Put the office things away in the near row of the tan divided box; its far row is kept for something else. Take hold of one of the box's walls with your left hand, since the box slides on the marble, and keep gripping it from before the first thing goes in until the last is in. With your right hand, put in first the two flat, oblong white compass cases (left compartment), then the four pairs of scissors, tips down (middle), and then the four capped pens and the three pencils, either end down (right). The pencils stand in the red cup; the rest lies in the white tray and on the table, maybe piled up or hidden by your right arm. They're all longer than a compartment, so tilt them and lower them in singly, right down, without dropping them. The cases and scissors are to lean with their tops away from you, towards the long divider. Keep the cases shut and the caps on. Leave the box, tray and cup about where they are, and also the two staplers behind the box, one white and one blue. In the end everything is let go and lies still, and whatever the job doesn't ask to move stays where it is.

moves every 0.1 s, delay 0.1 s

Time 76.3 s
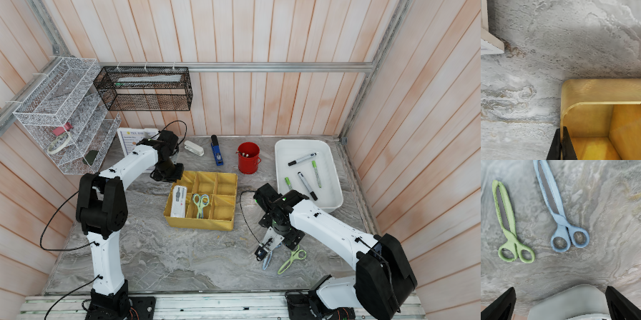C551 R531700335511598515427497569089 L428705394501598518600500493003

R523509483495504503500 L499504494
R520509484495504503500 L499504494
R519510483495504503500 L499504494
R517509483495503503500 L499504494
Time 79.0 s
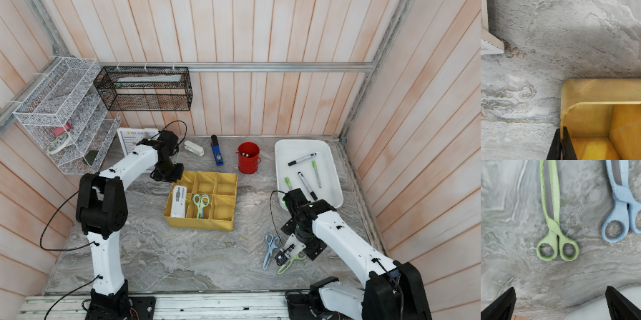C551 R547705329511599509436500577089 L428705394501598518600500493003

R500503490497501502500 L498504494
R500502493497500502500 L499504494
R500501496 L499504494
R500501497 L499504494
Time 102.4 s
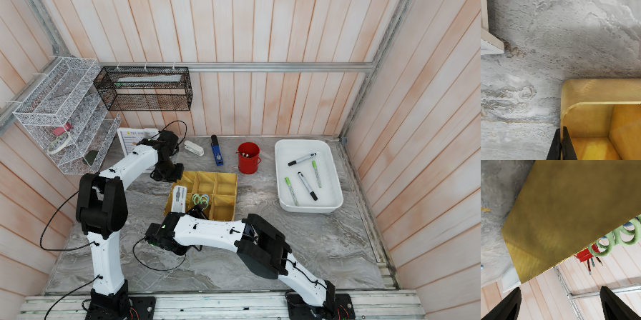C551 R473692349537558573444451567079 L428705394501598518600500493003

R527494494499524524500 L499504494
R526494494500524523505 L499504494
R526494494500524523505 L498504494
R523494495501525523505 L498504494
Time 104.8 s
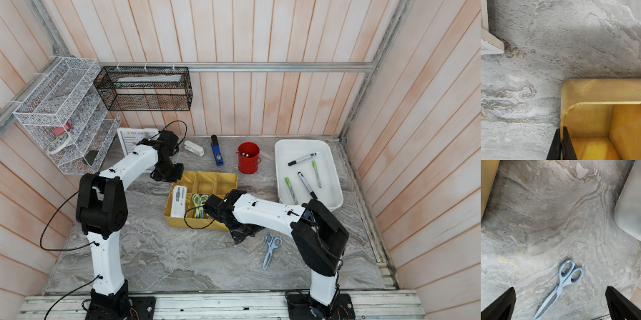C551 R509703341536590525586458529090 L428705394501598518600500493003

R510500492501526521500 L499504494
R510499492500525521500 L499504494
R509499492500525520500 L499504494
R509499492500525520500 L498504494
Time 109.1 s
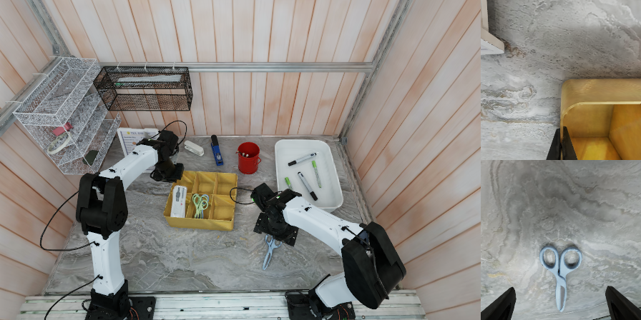C551 R524707336504600509592500461090 L428705394501598518600500493003

R503531508510498493500 L499504494
R502529506507498494500 L499504494
R502526505504499495500 L499504494
R502520504502500496500 L498504494
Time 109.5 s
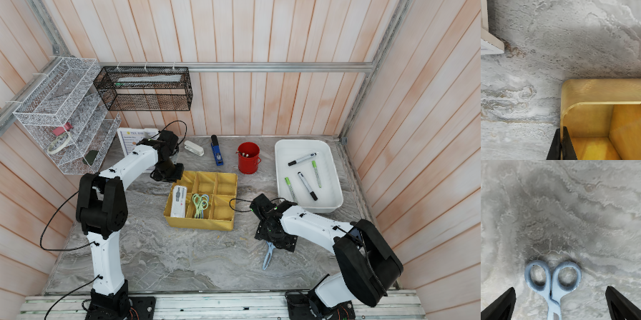C551 R526716335509599513593497462090 L428705394501598518600500493003

R502516502501499497500 L498504494
R504514499500499497500 L498504494
R506514497498499496500 L499504494
R507513495498499496460 L499504494
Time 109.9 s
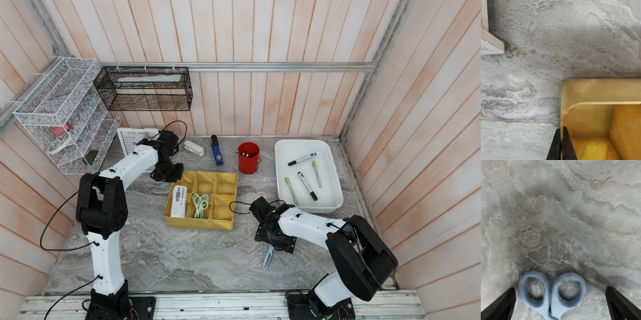C551 R526720335509599514592497462090 L428705394501598518600500493003

R506513495498499496460 L499504494
R509512494497499494474 L499504494
R511512491496499493486 L499504494
R511512491496499493486 L498504494
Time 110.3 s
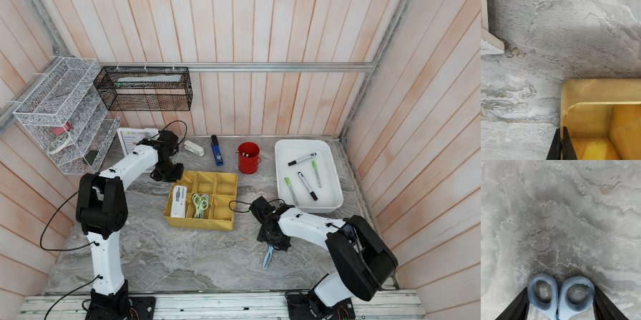C551 R524720337506598516592500462062 L428705394501598518600500493003

R511512491496499493486 L499504494
R511502491496500494490 L499504494
R511493490496500494490 L499504494
R509477495500501493490 L498504494
R506460502505502493490 L499504494
R489446514515499493490 L499504494
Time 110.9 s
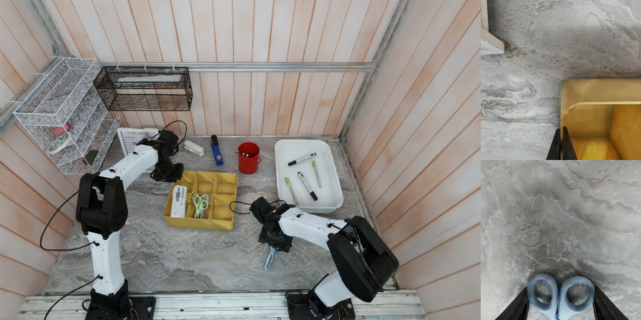C551 R526718335509599514592497461062 L428705394501598518600500493003

R476441521521497493490 L499504494
R466446521523495491490 L498504494
R463451523523496489490 L499504494
R460456525524496488490 L499504494
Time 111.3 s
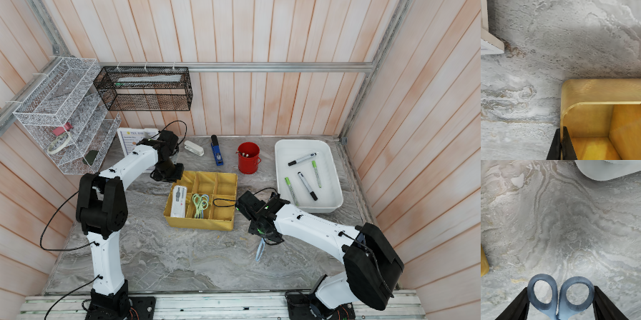C551 R513699341509593536595503468062 L428705394501598518600500493003

R457459527524496488490 L499504494
R456459528525496489490 L498504494
R454458530526496490490 L498504494
R458462528524496492490 L499504494
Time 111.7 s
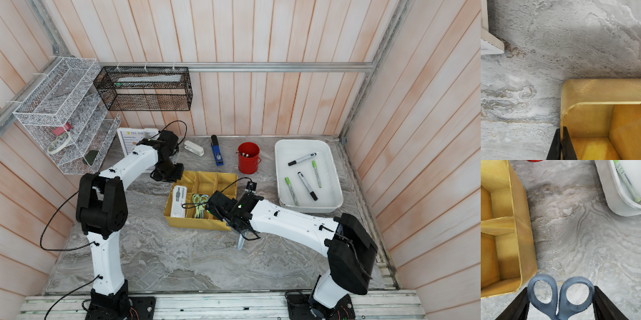C551 R498689347512584553597502475062 L428705394501598518600500493003

R463468525522496492490 L499504494
R467471522520496493490 L499504494
R477479517515497493490 L498504494
R474479517515496494490 L499504494
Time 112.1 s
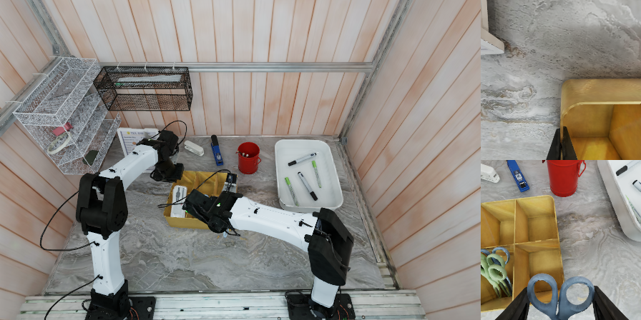C551 R486681353512573567598502480062 L428705394501598518600500493003

R469479519516495494490 L499504494
R460476522518494495490 L499504494
R467481517516495496490 L498504494
R467482518516495496490 L499504494
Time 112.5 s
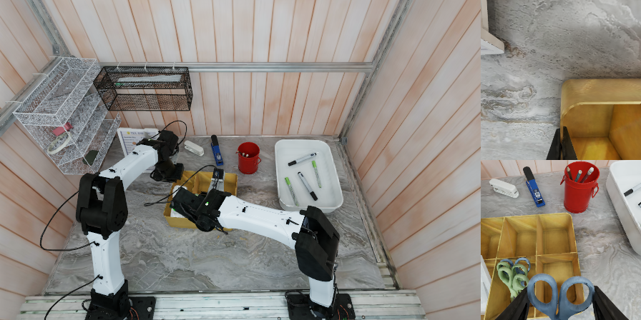C551 R477677358511565575599501485062 L428705394501598518600500493003

R467484518516496496490 L499504494
R463483520517496497490 L499504494
R469486516515497497490 L498504494
R474487513514498497490 L498504494
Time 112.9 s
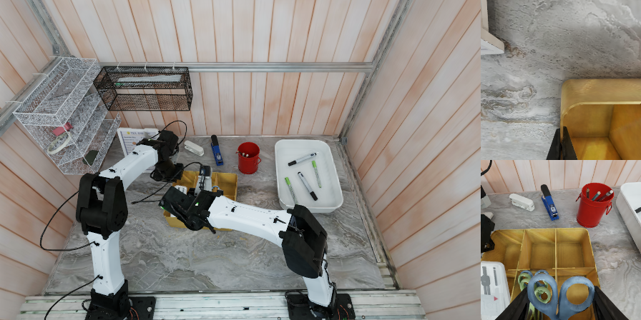C551 R469675363509557582599500489062 L428705394501598518600500493003

R478486513513499498490 L498504494
R478487512512499499490 L499504494
R480489511511499499490 L499504494
R482490509510500499490 L499504494
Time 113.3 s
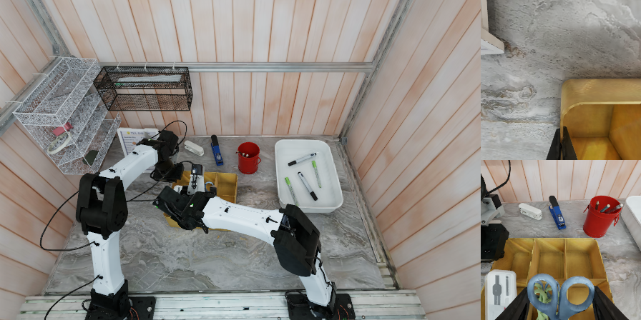C551 R464674366507550586600499492062 L428705394501598518600500493003

R485491507509500499490 L499504494
R486491506509500499490 L499504494
R486492506509500499490 L498504494
R485493506509500499490 L499504494
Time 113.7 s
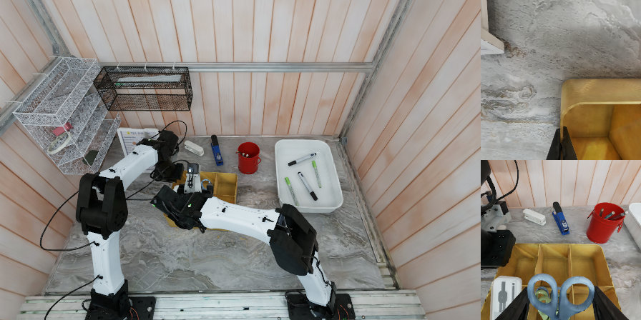C551 R461673368507546588600500493062 L428705394501598518600500493003

R485495505508501498490 L499504494
R488495504506501498490 L499504494
R490494502506501499490 L498504494
R493493501505501500490 L498504494
